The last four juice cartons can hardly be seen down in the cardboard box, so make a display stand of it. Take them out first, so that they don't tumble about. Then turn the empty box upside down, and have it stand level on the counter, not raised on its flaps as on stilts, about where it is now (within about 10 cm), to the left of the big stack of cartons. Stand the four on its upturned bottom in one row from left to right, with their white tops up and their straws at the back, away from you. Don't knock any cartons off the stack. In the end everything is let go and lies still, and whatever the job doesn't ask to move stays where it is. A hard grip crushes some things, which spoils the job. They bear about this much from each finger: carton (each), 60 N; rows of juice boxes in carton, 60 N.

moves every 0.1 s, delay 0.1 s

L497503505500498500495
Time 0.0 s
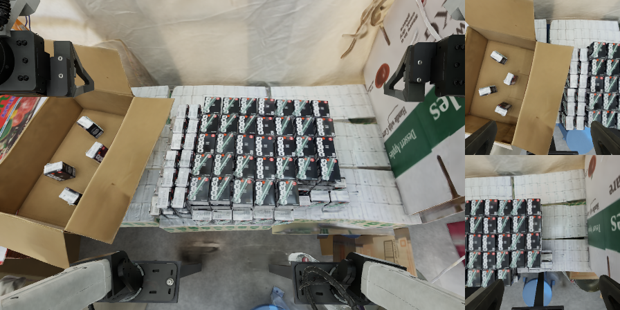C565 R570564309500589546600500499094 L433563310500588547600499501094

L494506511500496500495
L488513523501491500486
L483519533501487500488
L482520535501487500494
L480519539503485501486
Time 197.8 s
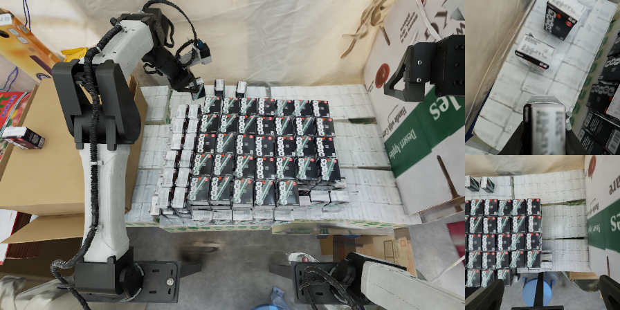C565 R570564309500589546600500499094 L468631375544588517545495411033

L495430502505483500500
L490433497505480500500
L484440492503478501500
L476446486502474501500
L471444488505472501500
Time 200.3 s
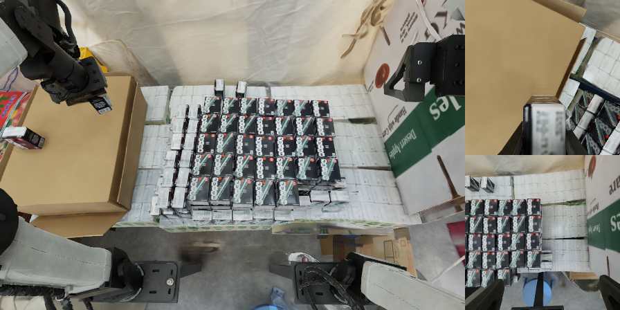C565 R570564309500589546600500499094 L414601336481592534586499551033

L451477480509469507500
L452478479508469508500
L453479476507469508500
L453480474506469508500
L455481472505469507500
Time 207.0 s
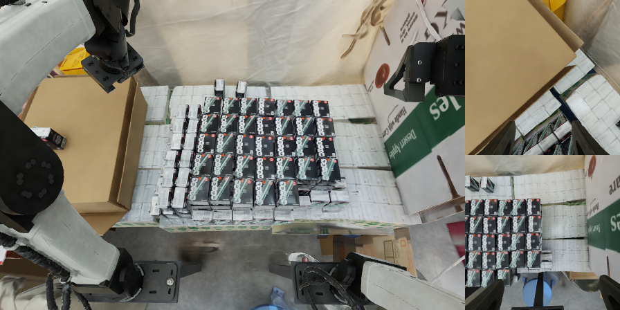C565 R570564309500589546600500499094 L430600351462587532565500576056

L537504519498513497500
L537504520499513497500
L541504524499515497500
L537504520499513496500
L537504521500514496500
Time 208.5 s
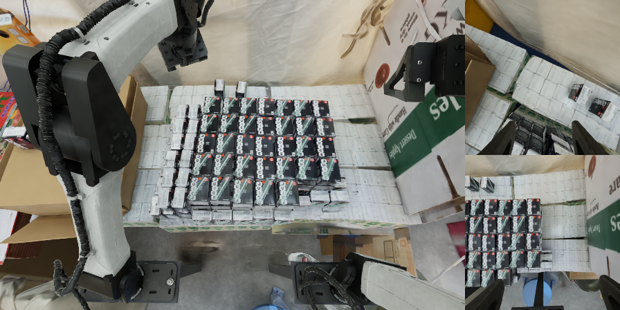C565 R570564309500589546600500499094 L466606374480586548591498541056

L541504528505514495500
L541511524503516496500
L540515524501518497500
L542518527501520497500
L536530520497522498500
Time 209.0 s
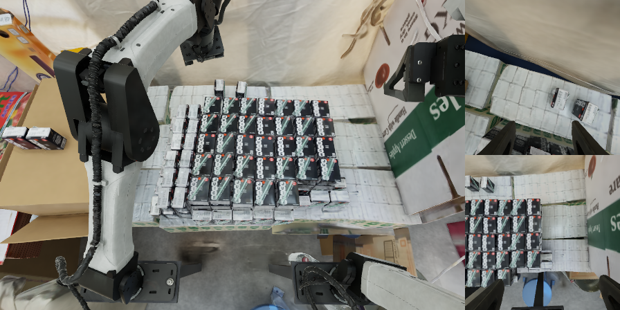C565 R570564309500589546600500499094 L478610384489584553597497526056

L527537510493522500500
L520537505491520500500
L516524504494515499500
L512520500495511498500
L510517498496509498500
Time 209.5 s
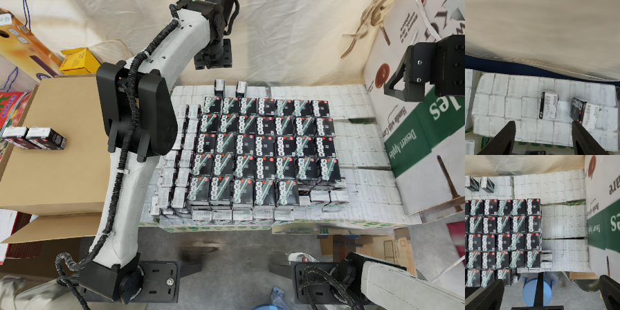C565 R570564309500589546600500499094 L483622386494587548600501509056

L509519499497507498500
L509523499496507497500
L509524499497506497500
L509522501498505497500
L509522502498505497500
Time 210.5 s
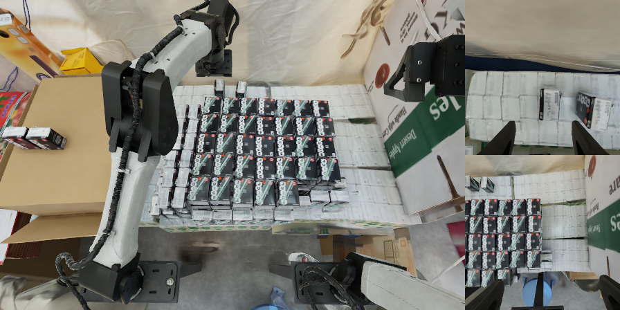C565 R570564309500589546600500499094 L484629385495589545600503503056

L508509504499503496500
L508506504500503496500
L508506504500503496500
L507504503500503496500
L505502504501502497500
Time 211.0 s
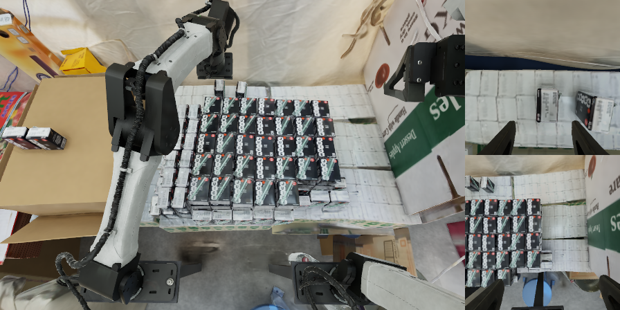C565 R570564309500589546600500499094 L485632385498590543600502501056

L503499504
L501497504
L499498502
L498499501
hold
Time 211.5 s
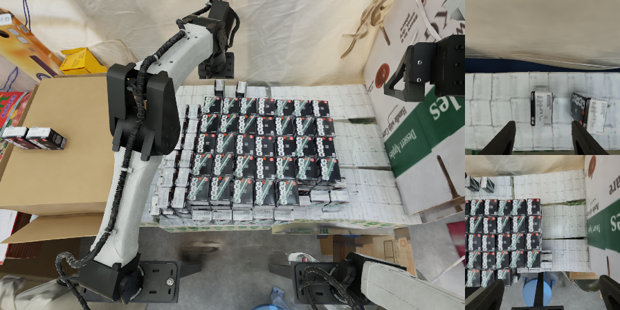C565 R570564309500589546600500499094 L486631386501589545600499500056

L498500499
L499501498
L499501498
L500501498
L499501498
L499501498
L499501498
L500501498
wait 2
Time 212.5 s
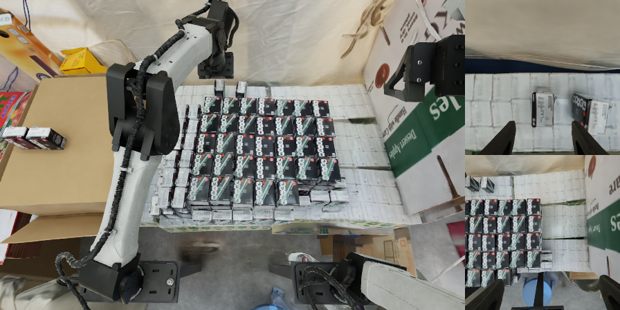C565 R570564309500589546600500499094 L486632386500589545600500500056

hold
L500511499
L501522500501500500500
L501518501
L502514505504500499500
L505507511507500498500
L504510510507500499500
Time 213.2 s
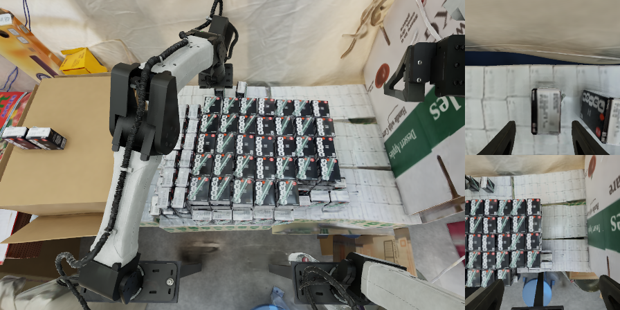C565 R570564309500589546600500499094 L485642384500591542600500500056

L504504509506500499500
L504502509506500499500
L504501509505500499500
L503504507504500500500
L502505506504500500500
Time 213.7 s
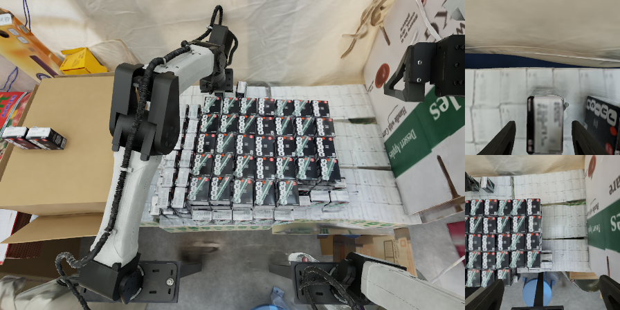C565 R570564309500589546600500499094 L486645386501589545600499500056

L502508505503500500500
L501510503
L502508505
L502508504
L502508502
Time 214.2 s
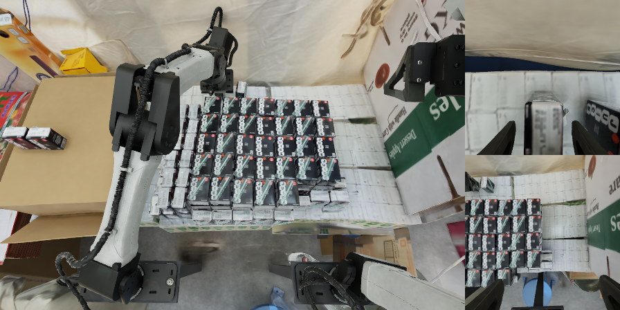C565 R570564309500589546600500499094 L486646386501588547600498500056

L501509501
L501509501
L501509501
L501509501
L500508501
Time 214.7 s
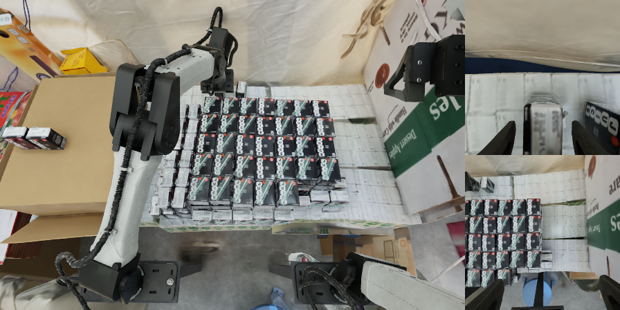C565 R570564309500589546600500499094 L486647387501588547600498500056

L499504501
L499499502
L500497502
L500497501
L500497501
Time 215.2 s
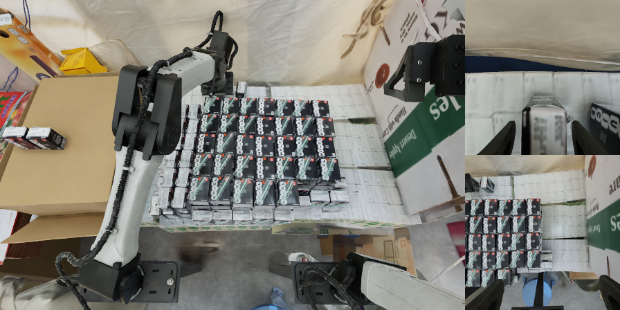C565 R570564309500589546600500499094 L486649387501588547600499500056

L499497501
L500498501
L500497501
L501498500
L500498501
L500498501
L500498501
L501498500
L500498501
L501498501
L500498501
L501498500
L500498500
L500498500501500500495
L500498501501500500495
L500498500501500500490
L500498500501500500490
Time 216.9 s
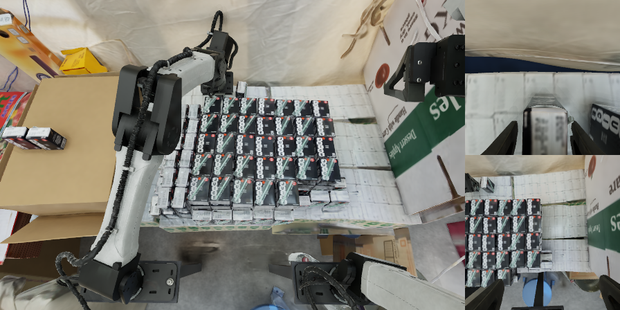C565 R570564309500589546600500499094 L486649387500588548600499500049

L500498500500500500490
L500499500500500500490
L500499499500500500490
L500499499500500500490
L500499499500500500490
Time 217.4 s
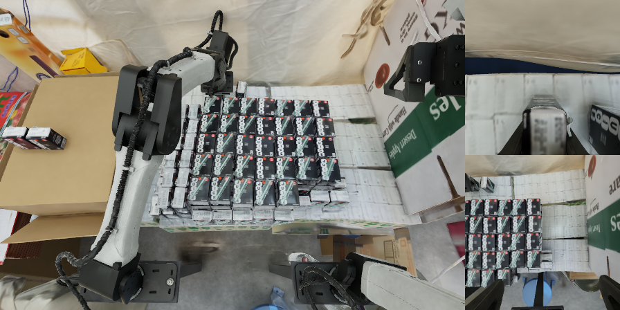C565 R570564309500589546600500499094 L486649387500588548600499500033

L500499499500500500495
L499499499500500500495
L500499499500500500495
L500499499500500500505
L499492499
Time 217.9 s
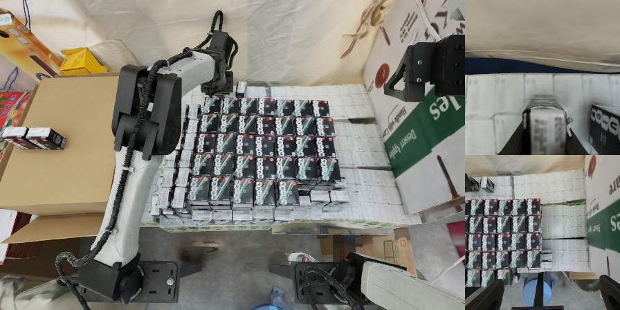C565 R570564309500589546600500499094 L486649387500588548600499500033

L499484499
L500464499
L500445499
L500423501503496499500
L502427506506496498500
L502417506510492496500
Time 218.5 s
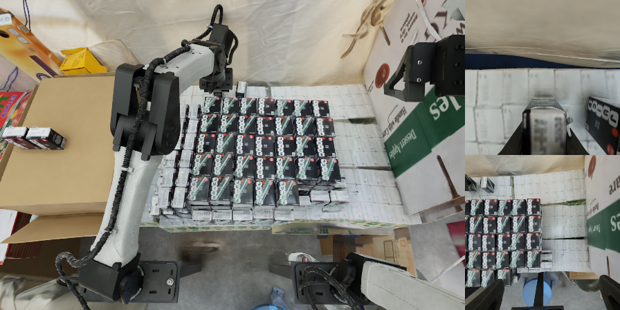C565 R570564309500589546600500499094 L485642386499589545600501501033

L500414502511488495500
L498410498511484494500
L499426499510487495500
L488428492508483495500
L476432482505480497500
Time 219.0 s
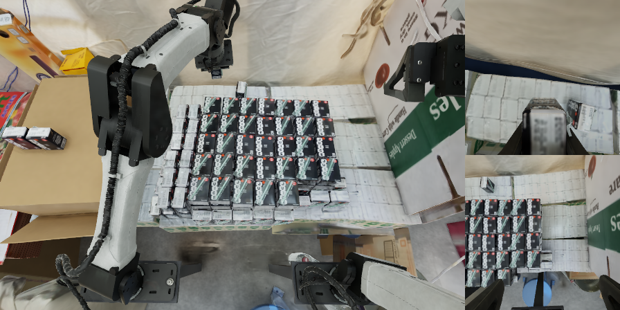C565 R570564309500589546600500499094 L484617386495584554599496514033

L466441475501478498500
L462447472499479499500
L460454471498480499500
L466468478498484500500
L465475476497484500500
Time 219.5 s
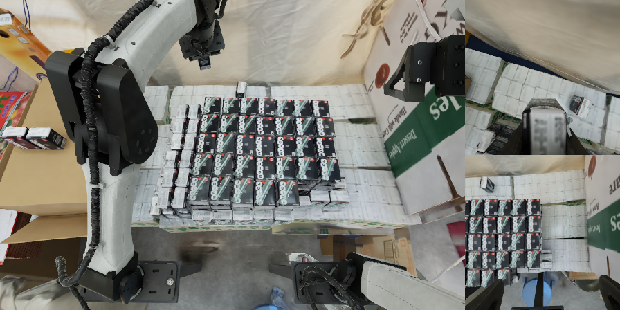C565 R570564309500589546600500499094 L474602378485585551594496534033

L464478473496484501500
L460478467496483501500
L467477474498486501500
L465477473499485500500
L464480473499484500500
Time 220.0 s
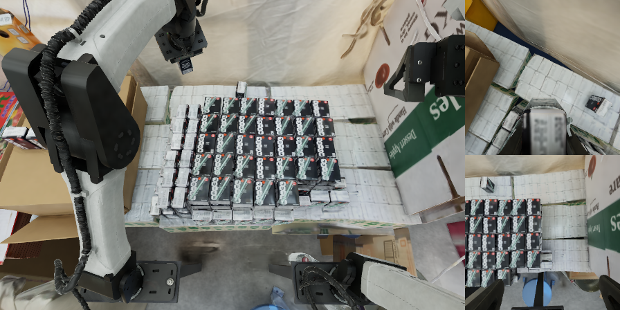C565 R570564309500589546600500499094 L463599370477587544588499548033

L459484467498482500500
L467484475499485501500
L467485474500485501500
L466487473501484501500
L460489467501482501500
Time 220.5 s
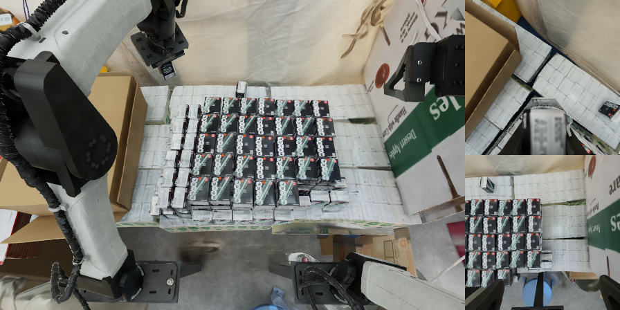C565 R570564309500589546600500499094 L452598360471589536579502561033

L467486477503485501500
L467485479504485501500
L467486479504484500500
L462490473503482500500
L468488481504485501500
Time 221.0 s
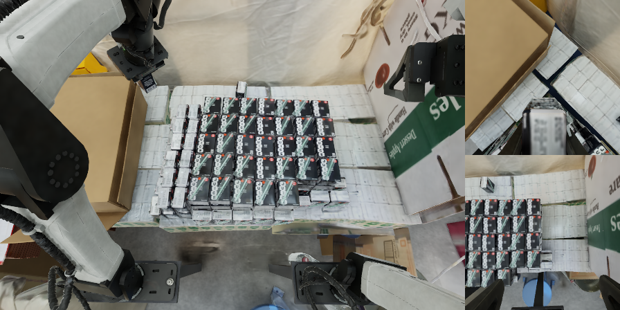C565 R570564309500589546600500499094 L439598350465589529567503574033

L468488480504485501500
L468488479504485501500
L463490473504483501500
L468489479504486502500
L469488480504486502500
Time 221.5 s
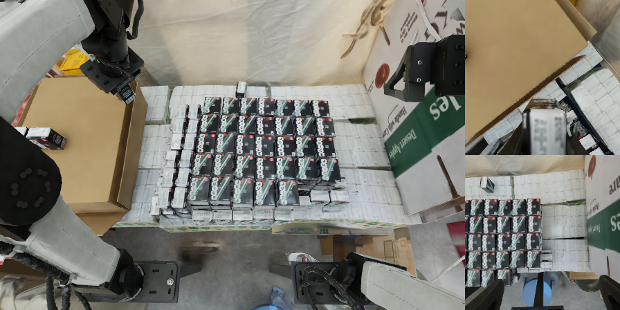C565 R570564309500589546600500499094 L427598340460589523554503584033

L468489479504485502500
L463492474503483502500
L469491479503486502500
L469490479503486502500
L469491477503485502500
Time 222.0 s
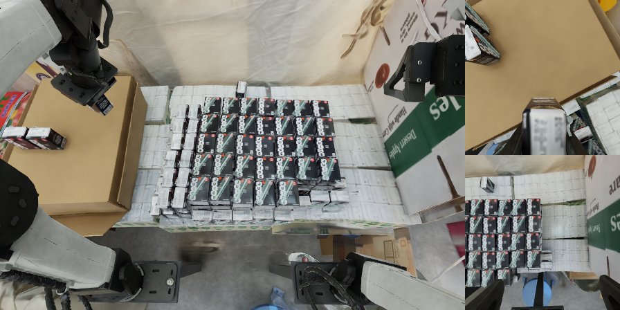C565 R570564309500589546600500499094 L416598333457588517541502591033

L463493472502483502500
L470492477502486502500
L471494478502484502500
L470497476502482502500
L471499476502482502500
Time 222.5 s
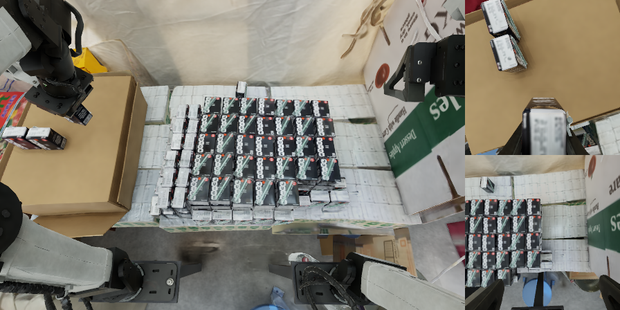C565 R570564309500589546600500499094 L405599324455589510524502597033

L475507479502478503500
L483514486502476503500
L490520492502480503500
L493525495501485502500
L494529496499489502500
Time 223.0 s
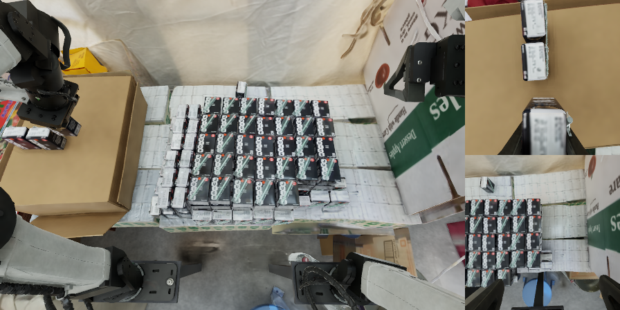C565 R570564309500589546600500499094 L400604319453588502502499600033

L495523498498492502500
L494518500498494502500
L494515500498495502500
L495515498498496502500
L496516497497496502500
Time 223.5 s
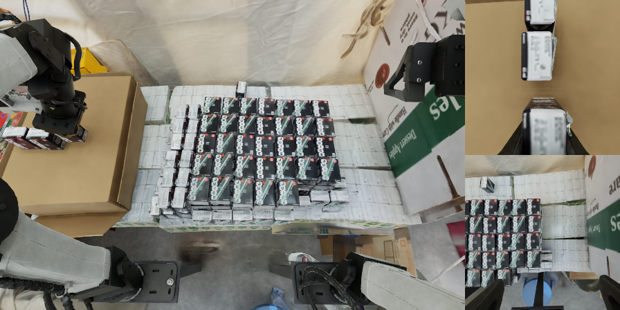C565 R570564309500589546600500499094 L399610319453588501498498600033

L496515497497497502500
L495514498497497502500
L496514497496497501500
L496512497496497501500
L496509497496497501500
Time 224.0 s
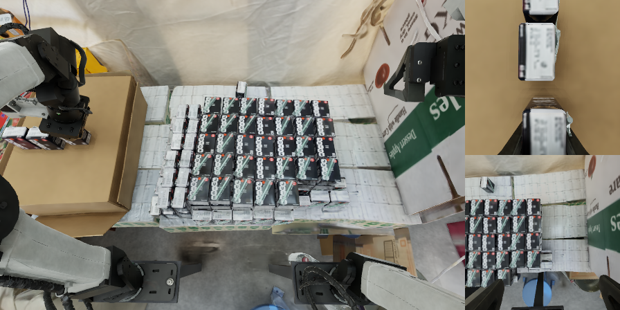C565 R570564309500589546600500499094 L399613319452588501497497600033

L496507496496497501500
L496507496496497501500
L496507496496497501500
L496507495496497501500
L497505496497498501500
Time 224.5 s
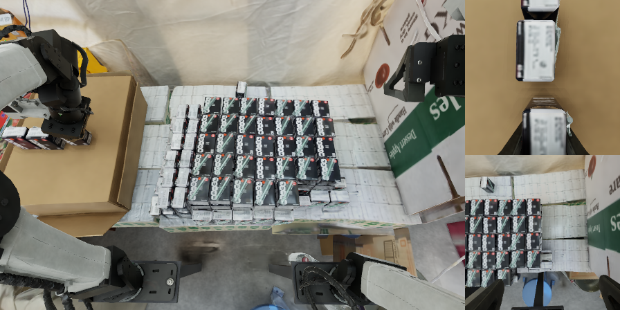C565 R570564309500589546600500499094 L399615319452588499496499600033

L497501497
L498499498
L498499498
hold
hold
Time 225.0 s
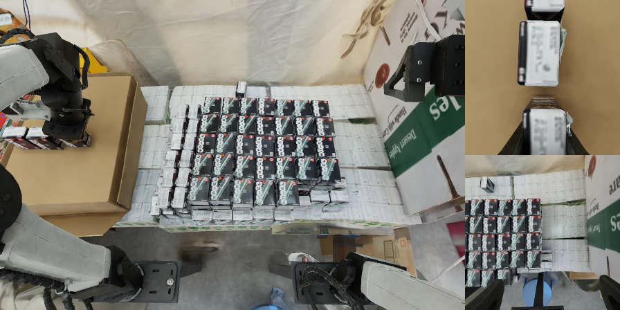C565 R570564309500589546600500499094 L398615319451587498495499600033

hold
hold
L501499500499500500524
L501499499499500500524
L501498500499500500515
L502497500
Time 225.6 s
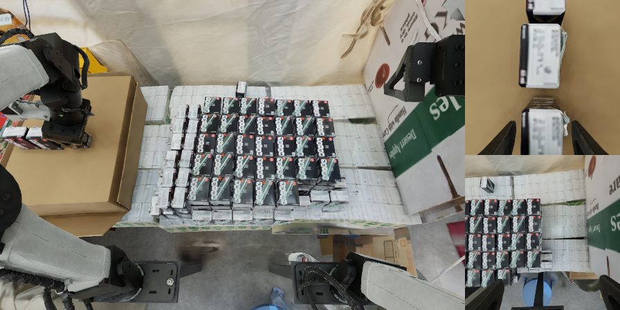C565 R570564309500589546600500499094 L398615319451587498495500600056

L502489500
L502481501
L501467502501505499500
L502457501500509499500
L508459502500517499500
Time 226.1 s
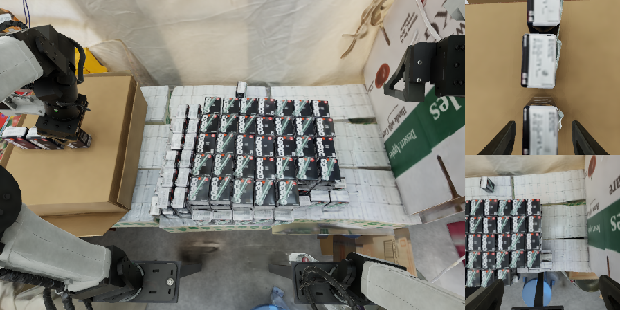C565 R570564309500589546600500499094 L397610319451587497496501600056

L514460504501523499500
L527469511501525499500
L537478519501526498500
L542486523501524497500
L543489525502521497500
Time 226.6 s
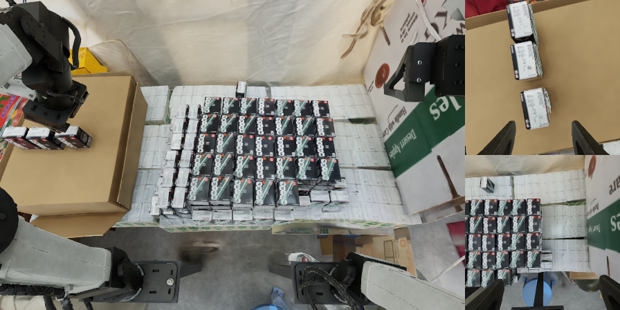C565 R570564309500589546600500499094 L405602323450586508521504598056

L542489526504519497500
L545490529504519497500
L535492523503514496500
L535494524503514496500
L537498525502515496500
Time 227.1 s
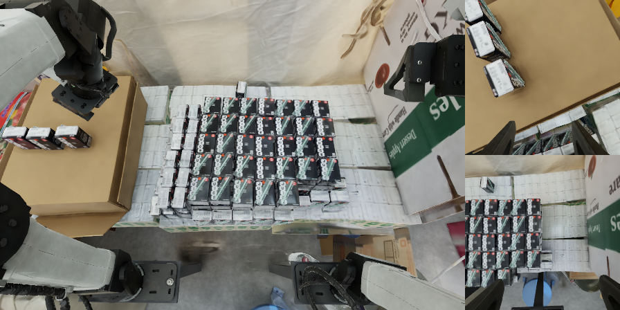C565 R570564309500589546600500499094 L418599331452586519539502592056

L543501528501517496500
L538501524501515496500
L537500524501514496500
L539499525501515497500
L545498530502517497500
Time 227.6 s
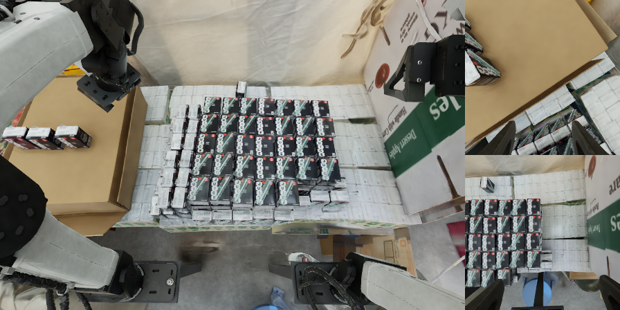C565 R570564309500589546600500499094 L429600338456586524553503585056

L538499523501515496500
L537499523501514496500
L539498525501515496500
L546499529501517496500
L540500521501515496500
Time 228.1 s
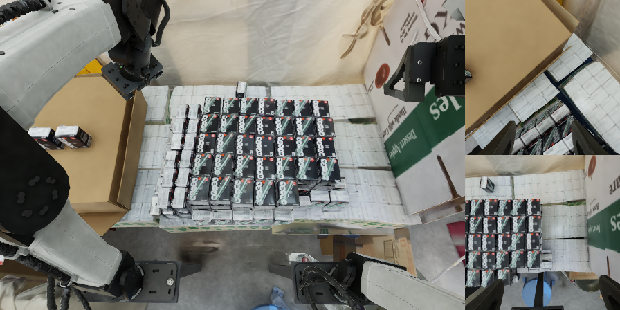C565 R570564309500589546600500499094 L440600345460586531564503577056

L540501520500515496500
L541501523501516496500
L547500529502518496500
L541502521501516496500
L542502522502516496500
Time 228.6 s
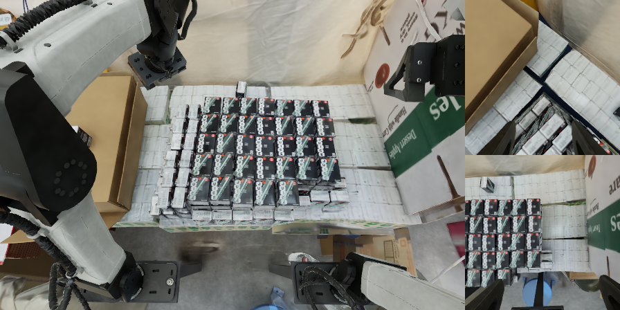C565 R570564309500589546600500499094 L454601353466587536577504564056

L543501525503516495500
L549501531505518495500
L543501525504515495500
L545502525505516495500
L546501528506517495500
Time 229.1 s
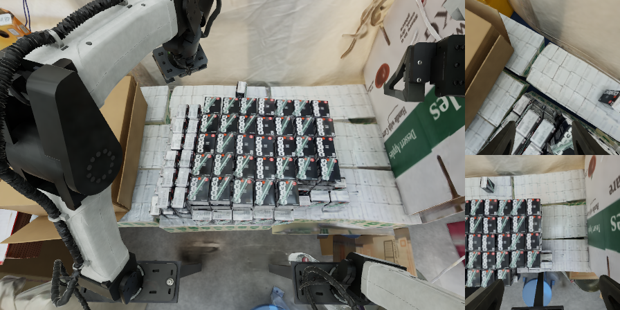C565 R570564309500589546600500499094 L465603359471587541585504552056

L552502533507519494500
L545501527506516494500
L546502526506516494500
L547501527506517494500
L554501532508519494500
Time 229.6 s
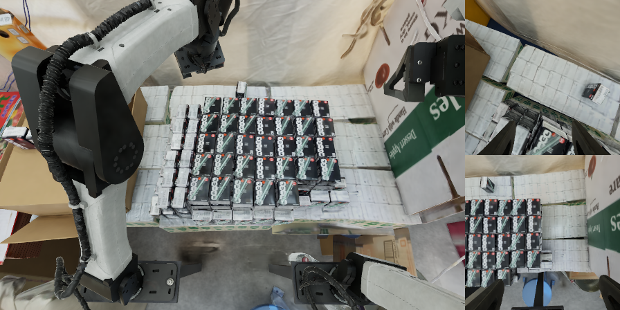C565 R570564309500589546600500499094 L477605367479585548592501539056

L546501526507517494500
L547502525506517494500
L549502527506518494500
L555502532507520494500
L547502523506518494500
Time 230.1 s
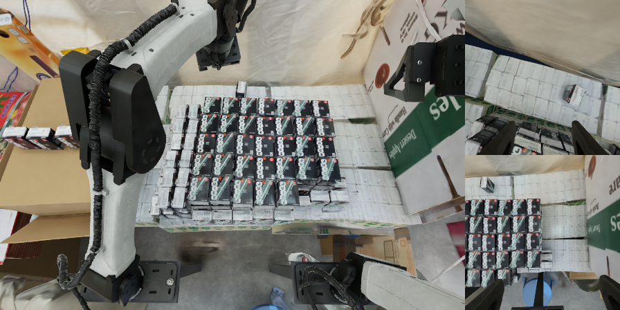C565 R570564309500589546600500499094 L489608376488583554597499524056

L546510520503520495500
L545515520502522496500
L543515521502521496500
L536527512498523498500
L529530506495523499500
